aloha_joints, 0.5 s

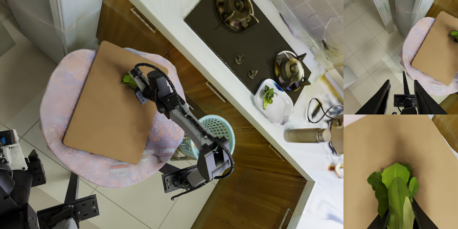R joints 16 116 76 -20 -8 -13, 453 -93 40, 42 27 -87, 53 -85 -1, 30. L joints 13 78 99 -85 6 12, 275 297 313, 45 -1 -89, 0 -100 1, 46. Camera 324 150 969, -2 -38 -92, -17 -91 38
[0.235, 1.354, 1.723, -1.478, 0.113, 0.206, 0.49, 0.282, 2.027, 1.320, -0.356, -0.146, -0.229, 0.32]

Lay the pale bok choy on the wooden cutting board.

[0.235, 1.354, 1.723, -1.478, 0.113, 0.206, 0.50, 0.289, 2.028, 1.302, -0.349, -0.144, -0.217, 0.27]
